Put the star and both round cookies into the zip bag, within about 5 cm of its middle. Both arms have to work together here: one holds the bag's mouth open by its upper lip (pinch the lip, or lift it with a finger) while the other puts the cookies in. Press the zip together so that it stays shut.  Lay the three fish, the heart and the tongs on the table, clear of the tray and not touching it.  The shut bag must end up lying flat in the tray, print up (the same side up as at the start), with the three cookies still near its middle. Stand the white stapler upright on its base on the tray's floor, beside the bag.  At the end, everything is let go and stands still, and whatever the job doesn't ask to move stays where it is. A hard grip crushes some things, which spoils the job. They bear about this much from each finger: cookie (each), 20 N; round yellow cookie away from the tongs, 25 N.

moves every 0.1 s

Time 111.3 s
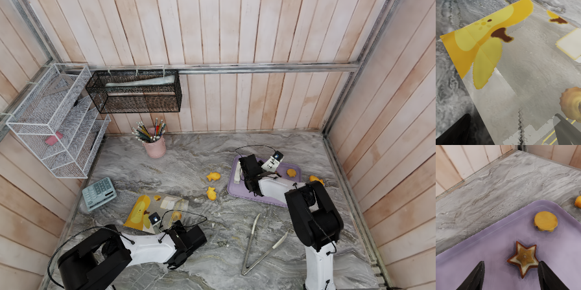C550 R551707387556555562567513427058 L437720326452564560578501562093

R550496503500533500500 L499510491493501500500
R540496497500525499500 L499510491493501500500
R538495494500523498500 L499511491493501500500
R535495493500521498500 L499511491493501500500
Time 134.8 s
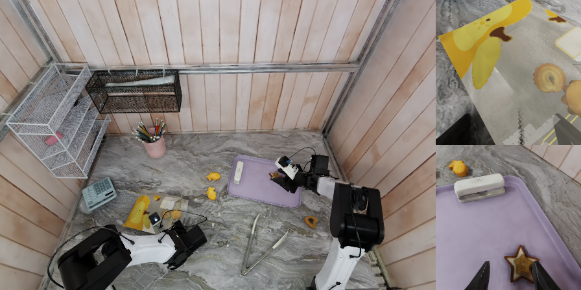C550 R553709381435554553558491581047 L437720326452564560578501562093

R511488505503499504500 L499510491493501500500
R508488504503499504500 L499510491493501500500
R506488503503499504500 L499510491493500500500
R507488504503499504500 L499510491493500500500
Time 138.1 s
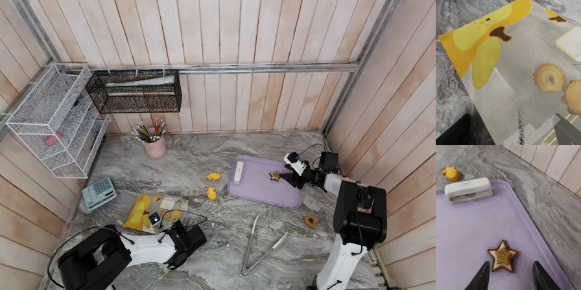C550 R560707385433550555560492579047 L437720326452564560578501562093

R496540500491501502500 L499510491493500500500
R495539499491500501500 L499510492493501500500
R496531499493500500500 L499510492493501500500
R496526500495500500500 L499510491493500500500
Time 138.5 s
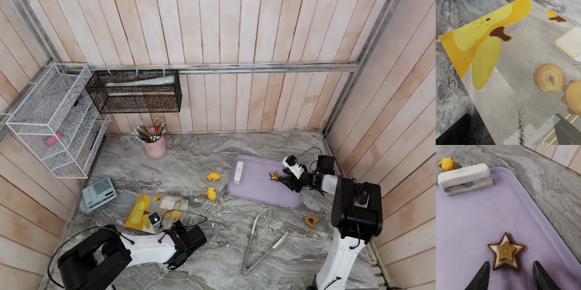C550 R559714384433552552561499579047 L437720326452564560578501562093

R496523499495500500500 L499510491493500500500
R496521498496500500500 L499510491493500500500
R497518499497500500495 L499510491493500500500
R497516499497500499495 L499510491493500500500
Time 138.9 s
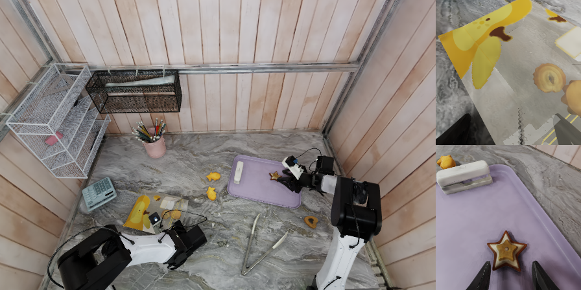C550 R559715384433553552561500579045 L437720326452564560578501562093

R497517499497500499494 L499510492493500500500
R497517499497500499494 L499510491493500500500
R497515499497500500494 L499510492493500500500
R498510499498500500494 L499510492493500500500
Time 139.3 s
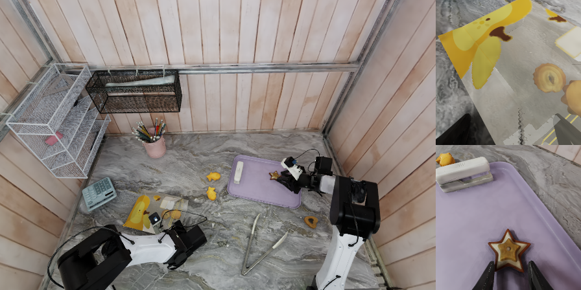C550 R559717384432553551561501579037 L437720326452564560578501562093

R500509499498500499494 L499510491493500500500
R501508498498500499494 L499510491493500500500
R501506498 L499510492493500500500
R501506497 L499510491493500500500
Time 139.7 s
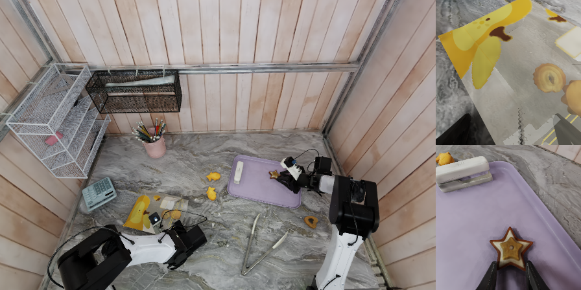C550 R558718385432553551560501580032 L437720326452564560578501562093

R501506497 L499510491493500500500
R500506497 L499510491493500500500
R501497498500500499500 L499510491493500500500
R501487500503500498500 L499510492493500500500
R501475502506500498500 L499510491493500500500
R502462505509500497500 L499510491493500500500
R502457505510500497500 L499510491493500500500
R501453506512500498500 L499510492493500500500
R499457505511499499500 L499510491493500500500
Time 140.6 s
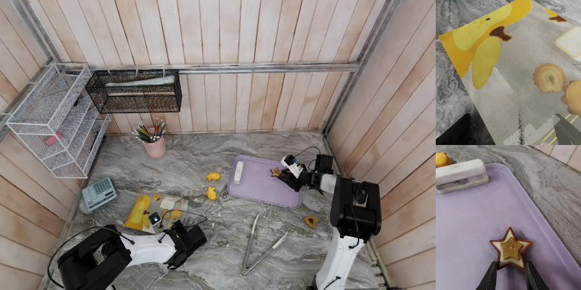C550 R560714386435554554562496578032 L437720326452564560578501562093

R498464503509498500500 L499510491493500500500
R497471502508498501500 L499510492493500500500
R497472502507498501500 L499510492493500500500
R497472502508498502500 L499510491493501500500
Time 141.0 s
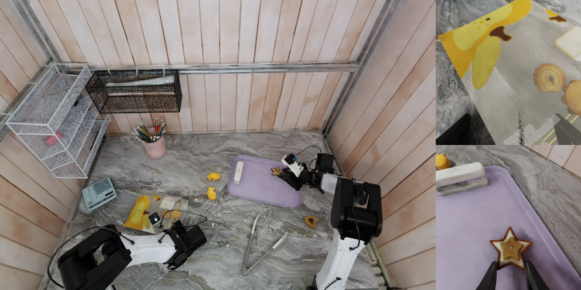C550 R560713386436555554562495578032 L437720326452564560578501562093

R497472502508498502500 L499510491493501500500
R497474502507498502500 L499510491493500500500
R497479502506498502500 L499510492493500500500
R497488501504498502500 L499510491493500500500
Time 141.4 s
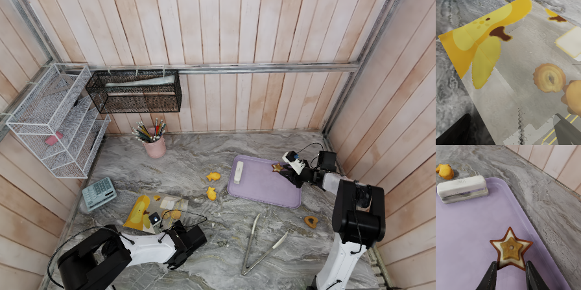C550 R559706387435551557561491578032 L437720326452564560578501562093

R498496500 L499510491493501500500
L499510491493501500500
L499510492493500500500
R500502500 L499510492493500500500
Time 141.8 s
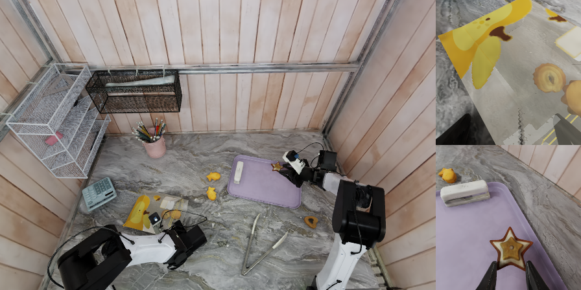C550 R559705387434550557561490579032 L437720326452564560578501562093

R501502500 L499510491493500500500
R501502500 L499510491493501500500
R501502500 L499510491493500500500
R501502500 L499510492493500500500
R501502500 L499510492493500500500
R501502500 L499510491493501500500
R501502500 L499510491493500500500
R491502494499498500500 L499510492493500500500
R481502488498496500500 L499510492493500500500
R469501481498494500500 L499510491493501500500
R460496478499492499500 L499510491493501500500
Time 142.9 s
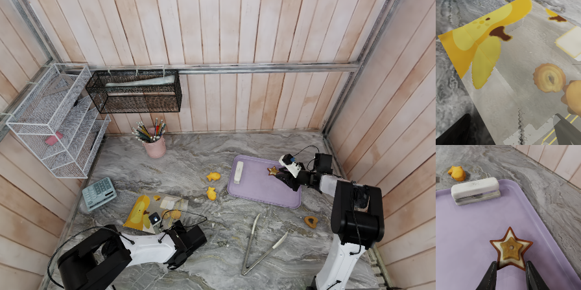C550 R555708383432551553558494581032 L437720326452564560578501562093

R464491481501493499500 L499510492493500500500
R467489483502493499500 L499510491493500500500
R468492483501494499500 L499510491493500500500
R464494480500493499500 L499510492493500500500
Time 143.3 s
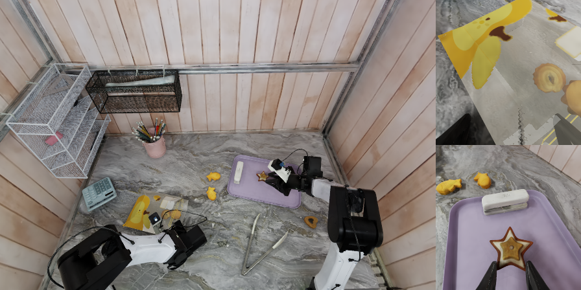C550 R541706375427551545549494587032 L437720326452564560578501562093

R474495486500496499500 L499510491493500500500
R474495487500496499500 L499510491493501500500
R473495486499496498500 L499510491493500500500
R467496482499495498500 L499510491493500500500
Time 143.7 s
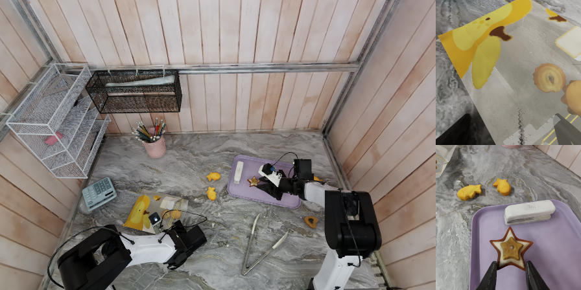C550 R531706369423551538542495591032 L437720326452564560578501562093

R474496486499497498500 L499510492493500500500
R475497486499497499500 L499510492493500500500
R474497486499497499500 L499510492493501500500
R468497482499496499500 L499510492493500500500
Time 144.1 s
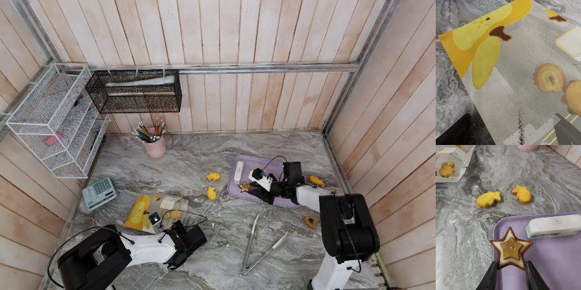C550 R521706363421552532535496594032 L437720326452564560578501562093

R474496487500497499500 L499510491493500500500
R474495488500497499500 L499510491493500500500
R473495488500497498500 L499510491493500500500
R467496483499496498500 L499510491493500500500
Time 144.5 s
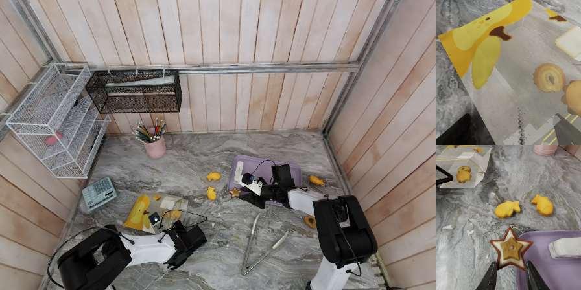C550 R511705357419552525528497596032 L437720326452564560578501562093

R474496486499497499500 L499510492493500500500
R475497487499498499500 L499510492493500500500
R474497487499498499500 L499510491493501500500
R467497483499496499500 L499510491493500500500
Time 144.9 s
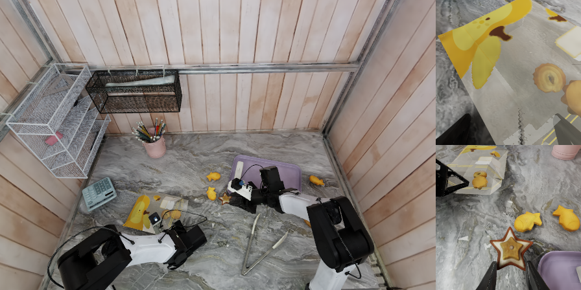C550 R504705352418553519523499597032 L437720326452564560578501562093

R474496487500497499500 L499510491493500500500
R474496488500498499500 L499510492493500500500
R473496488500498499500 L499510492493500500500
R468495486500497499500 L499510491493500500500
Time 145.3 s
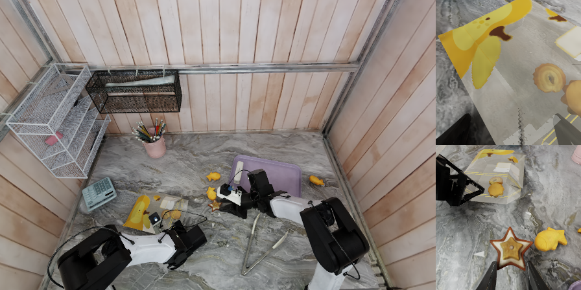C550 R492705344416554511514501599032 L437720326452564560578501562093

R461498483500495499500 L499510491493500500500
R461501486501497500500 L499510491493500500500
R468501495501499500500 L499510492493500500500
R472508502502501501500 L499510492493500500500
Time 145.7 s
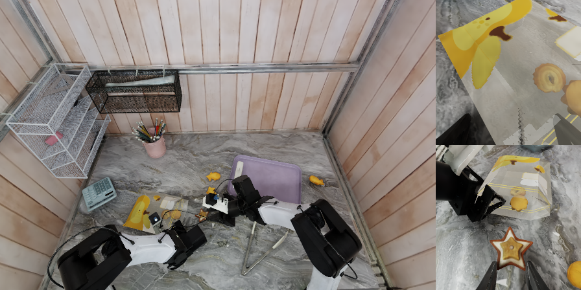C550 R481706336416554504506502600032 L437720326452564560578501562093

R476512508502503501500 L499510491493500500500
R477513509503503501500 L499510491493500500500
R480512509503503501500 L499510491493500500500
R484508510503503501500 L499510492493500500500
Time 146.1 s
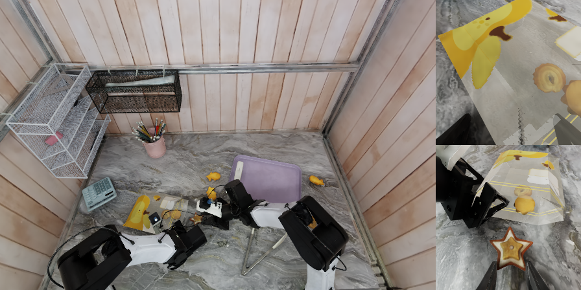C550 R476711335416554503505503600032 L437720326452564560578501562093

R487506511503504501500 L499510492493500500500
R488505511503504501500 L499510491493500500500
R489504510503503500500 L499510491493500500500
R492506509502503500500 L499510492493500500500
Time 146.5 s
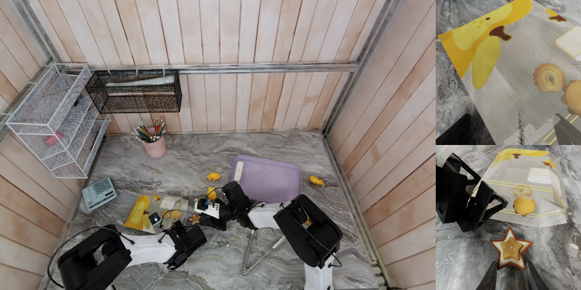C550 R474713336415553504506502600032 L437720326452564560578501562093

R494507508501503499500 L499510491493500500500
R495508508 L499510491493500500500
R496508507500502498500 L499510492493500500500
R496506507 L499510491493500500500
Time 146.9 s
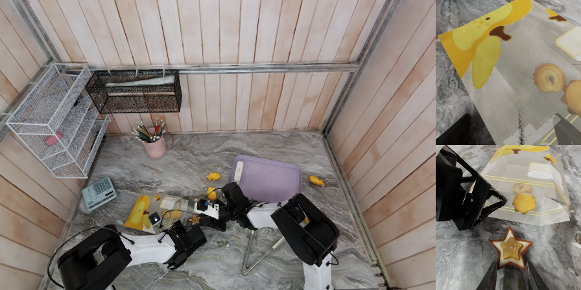C550 R474715336416554504506502600032 L437720326452564560578501562093

R496503507 L499510491493501500500
R496502507 L499510492493500500500
R496503506 L499510492493500500500
R497503505 L499510491493500500500
